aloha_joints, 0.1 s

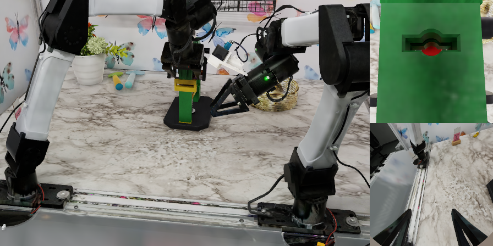R joints 18 74 52 -62 -55 -62, 150 -102 178, -22 80 -55, 96 7 -28, 74. L joints -47 117 108 -59 -19 -39, 371 -4 164, 49 -4 -87, -7 -100 0, 59. Camera -722 -154 617, 87 12 -48, 14 -99 0
[-0.819, 2.042, 1.892, -1.022, -0.330, -0.682, 0.64, 0.314, 1.286, 0.912, -1.090, -0.966, -1.079, 0.80]

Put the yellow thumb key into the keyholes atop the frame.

[-0.834, 2.015, 1.925, -1.087, -0.337, -0.686, 0.65, 0.314, 1.286, 0.912, -1.090, -0.966, -1.079, 0.80]
